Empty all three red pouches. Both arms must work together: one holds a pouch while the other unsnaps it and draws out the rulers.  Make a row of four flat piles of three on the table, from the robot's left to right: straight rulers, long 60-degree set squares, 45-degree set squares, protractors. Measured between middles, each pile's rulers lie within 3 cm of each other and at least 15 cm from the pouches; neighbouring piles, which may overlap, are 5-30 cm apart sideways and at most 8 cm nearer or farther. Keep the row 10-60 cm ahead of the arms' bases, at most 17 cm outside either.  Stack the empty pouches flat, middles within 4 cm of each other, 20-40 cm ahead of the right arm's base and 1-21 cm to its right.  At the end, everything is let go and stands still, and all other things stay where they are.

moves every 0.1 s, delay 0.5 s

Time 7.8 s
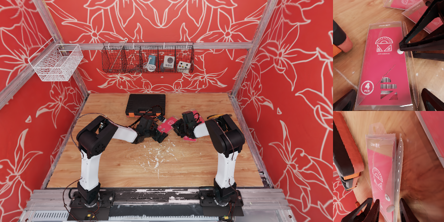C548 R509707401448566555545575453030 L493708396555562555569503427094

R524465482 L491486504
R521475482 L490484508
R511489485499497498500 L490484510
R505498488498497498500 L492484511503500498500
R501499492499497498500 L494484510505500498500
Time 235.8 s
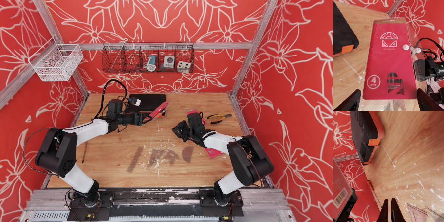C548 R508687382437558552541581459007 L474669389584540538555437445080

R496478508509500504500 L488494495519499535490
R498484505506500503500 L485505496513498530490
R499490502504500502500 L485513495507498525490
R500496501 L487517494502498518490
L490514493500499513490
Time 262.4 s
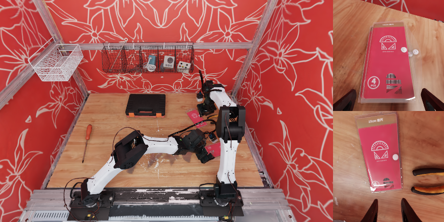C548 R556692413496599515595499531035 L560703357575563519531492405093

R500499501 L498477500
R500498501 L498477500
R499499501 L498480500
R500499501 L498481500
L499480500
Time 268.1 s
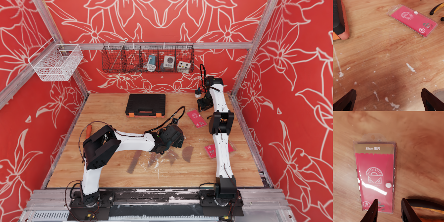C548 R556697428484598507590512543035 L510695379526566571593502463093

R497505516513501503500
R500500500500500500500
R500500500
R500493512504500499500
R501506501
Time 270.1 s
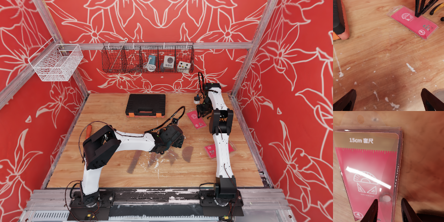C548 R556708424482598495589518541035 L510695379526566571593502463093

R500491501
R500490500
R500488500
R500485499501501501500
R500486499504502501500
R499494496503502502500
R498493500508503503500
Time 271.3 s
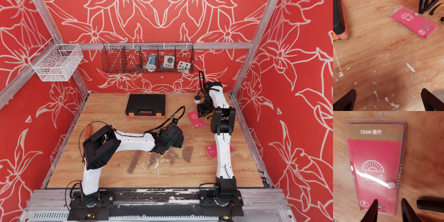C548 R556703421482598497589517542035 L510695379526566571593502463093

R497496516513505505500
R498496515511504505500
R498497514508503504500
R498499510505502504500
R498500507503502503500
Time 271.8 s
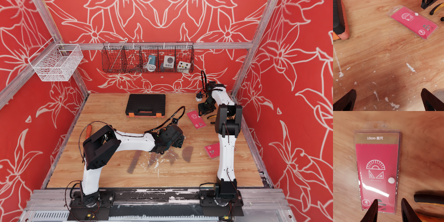C548 R556699421480597512591513540035 L510695379526566571593502463093

R498501504501502503500
R497501503501502503500
R498501502501501503500
R499502502
hold
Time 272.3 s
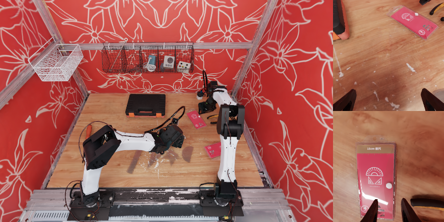C548 R556698424479595522591511539035 L510695379526566571593502463093

hold
hold
hold
hold
R500503499
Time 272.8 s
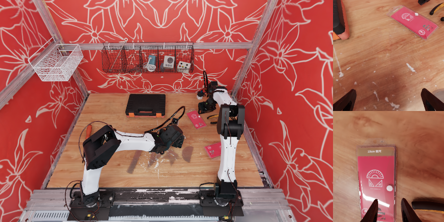C548 R556698425477594523591513538035 L510695379526566571593502463093

R499507499498500499500
R499510498
R499509498
R500508498
R501508498
R501508499
R501508499
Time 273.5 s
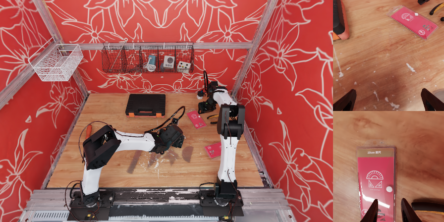C548 R556698425476594524591514538035 L510695379526566571593502463093

R500508498
R500507498
R501507499
R501506499
R502506499
R501506499
R501506499
R500505499
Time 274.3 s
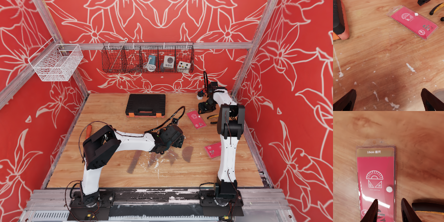C548 R556699425476594524592514538035 L510695379526566571593502463093

R500505499
R500503500
hold
hold
hold
hold
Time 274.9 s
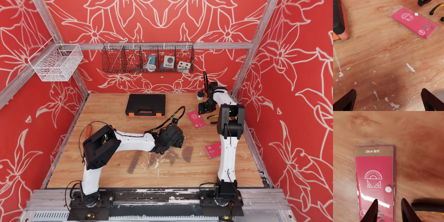C548 R556699425477595523592513538035 L510695379526566571593502463093

hold
R499504500495498499500
R498509500490497497500
R497516500485496495500
R495521494481495494500
R494519488484495496500
R495514483488495497500
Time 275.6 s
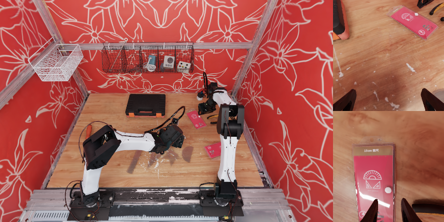C548 R556700425477595522592514537035 L510695379526566571593502463093

R497506482492496499500
R499503486495497499500
R498502486495497499500
R498503486495497499500
R498500488495497499495
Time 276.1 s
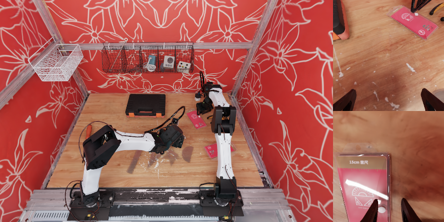C548 R555708430481598510592514537035 L510695379526566571593502463093

R498500488495497499495
R499500488496497499494
R499500489496498499494
R500500490496498499494
R501501494497499499494
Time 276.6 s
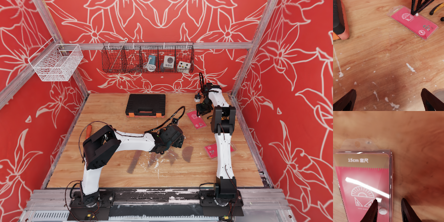C548 R555709429481598508592515537034 L510695379526566571593502463093

R501501497499500499494
R501501499500500499494
R501501501500501500494
R501501501500501500495
R501501502500501500495
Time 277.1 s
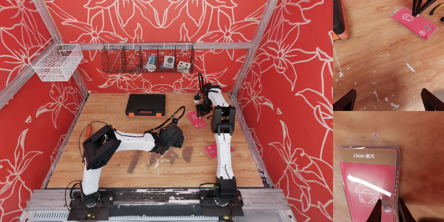C548 R554708426481598505591516539024 L510695379526566571593502463093

R501501502500501500507
hold
R500501502
R500500504
R499501505
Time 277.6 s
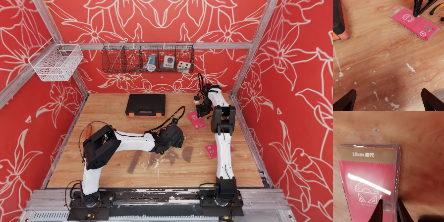C548 R554708425481598504590516539021 L510695379526566571593502463093

R499501505
R499501506
R499501505
R499496505
R499492505
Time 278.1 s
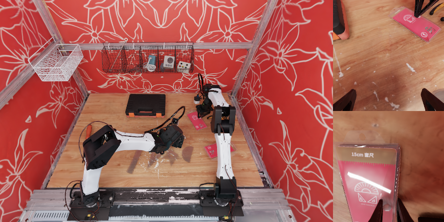C548 R555708424482598502591516539021 L510695379526566571593502463093

R495486501502504500500
R490481497502508500500
R479480486502518500500
R468480477502527500500
R459480472503534500500
R456479477506539499500
R458479483508542499500 L505503504
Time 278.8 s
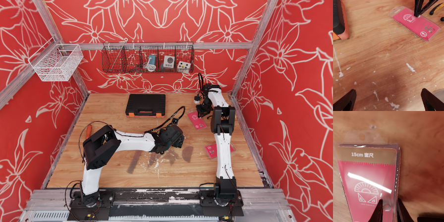C548 R555708425483598502592515536021 L510695379526566571593502463093

R462479485509544499500 L510505508
R471484491509538500500 L522510517
R478488496509532501500 L532511525
R489493503508522501500 L528507522
R496498505507514501500 L517504513
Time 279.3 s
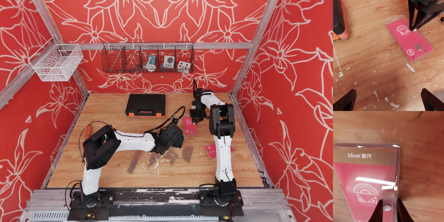C548 R542708411487599500599513505021 L510696379526566571593502463093

R499499505502508502500 L506499505
R500500504498504503500 L504496502
R500500504496502504500 L503496501
R499500503495501504500 L502498501
R500500501497501504500 L502498501
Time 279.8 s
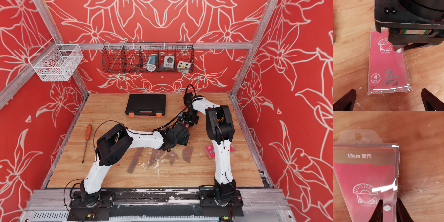C548 R532708405491599507595511470021 L519701386526566571593502464093

R500500500498500503500 L502498501
hold
hold
hold
hold
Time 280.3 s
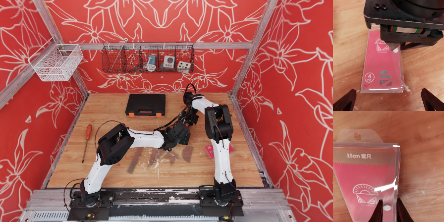C548 R531708406490599505593511466021 L519701387526565571593501464093

hold
hold
hold
hold
hold
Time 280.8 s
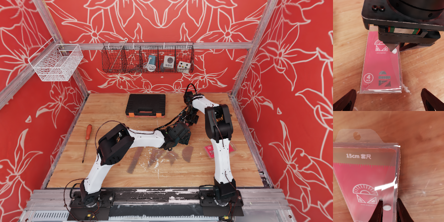C548 R531708406488599504593512465021 L520701387526566571593502463093

L502505502
L503510504501499501500
L504517506502499501500
L504521508503499501500
L503517507503499500500
L502511506503499499500
R501500500501500500500 L501504505503499499500
R501499500501500502500 L499506503
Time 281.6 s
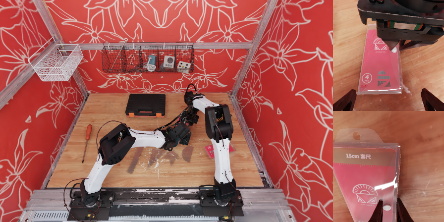C548 R531708406487599504593513465021 L520703387526566570593503463093

R501498499503500508500 L498506502
R501496498506500515500 L497506501
R501493498509500522500 L497506500
R501491499512500527500 L497506500
R501489499512500529500 L497506500
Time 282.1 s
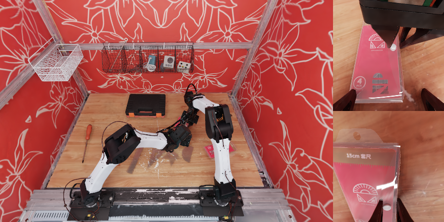C548 R531708406487599504593513465021 L522708389526565571593504463093

R500488499513500530500 L496506500
R500487500513500530500 L496506499
R499487500513500530500 L496506499
R499487500511500526500 L496506498
R498486500510500521500 L496506498
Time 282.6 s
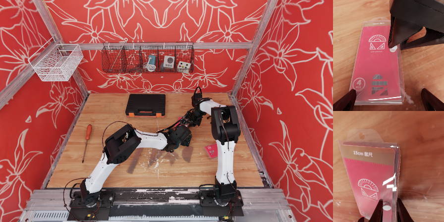C548 R532708406464593512586538467021 L522708389526564572593504463093

R498487501507500513514 L496506498
R498488500504500507510 L496506498
R496487501503500504500 L496506498
R497490499 L497505497
R498490500502501502500 L497505497
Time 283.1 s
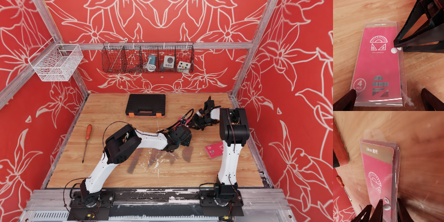C548 R534708405434571523566570474021 L522708389526563573593504464093

R498490500 L497505497
R500489499 L498505497
R502489498 L498505497
R505485496 L498504498
R509481495 L498504498
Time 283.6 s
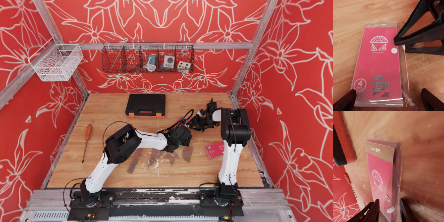C548 R534707405429566525561575476031 L522708390526563573593504464093

R515472493 L498499498
R518463493 L498495498
R524455494503499501500 L495489499
R528449496504498501500 L492484500
R523454498505497502500 L488484502
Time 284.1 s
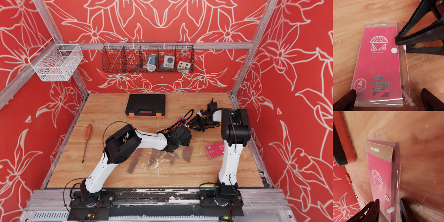C548 R535707405428565526560576475031 L522708390526563573593504464093

R514462495504496502500 L486482505
R502473493503496503500 L491481506
R496478494502496503500 L496481506501500496500
R495479497503497503500 L501480505502500495500
R496479500504498502500 L502480505502500496500
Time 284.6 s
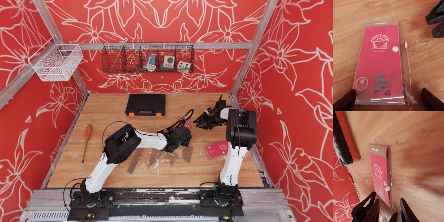C548 R546699404430566527560575473031 L520708389524564573593506464093

R496479502505498502500 L503480505502500495500
R496478503505499502500 L504480505502500495500
R497480503505499502500 L504481505503500496500
R498485502504499501500 L505482505503500496500
R498493501 L507482504504500495500
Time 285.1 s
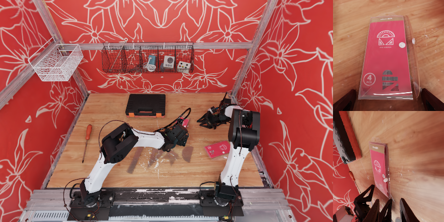C548 R549696402429566525560575472031 L516709389522567571593507464093

L507482505504500495500
R499503499 L507483504504500495500
R499503500 L507486504504500496500
R499503500 L506490504503500497500
R500503500 L505495503
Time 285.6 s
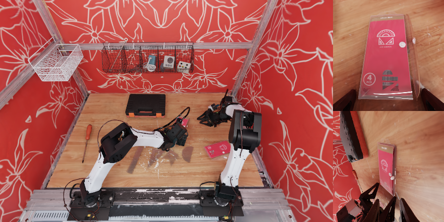C548 R548691402428564527560577477031 L515709389522568570593508464093

R499503500 L503497502
R499503500 L503498502
R500503500 L502498501
R500503500 L502498501
R500503500
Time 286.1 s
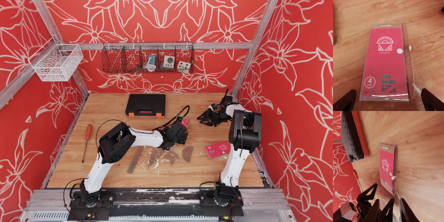C548 R548690402428564527559577477031 L516705390524566571593505464093

R500502500
R500502500 L500502500
R500502500 L499503499
R500502500 L499503499
R500502500 L499503499
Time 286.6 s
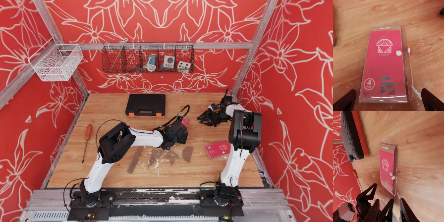C548 R548690402428564527559577477031 L517704391525565572593504464093

R500502500 L499503499
R500502500 L496506499
R500502500 L494508499499501500500
R501502500 L490513499498501499500
R501502500 L487517498497502499500
R501502500 L488517498497502498500
R501502500 L493513499498502497500
L499508499499502497500
L502506498499502497500
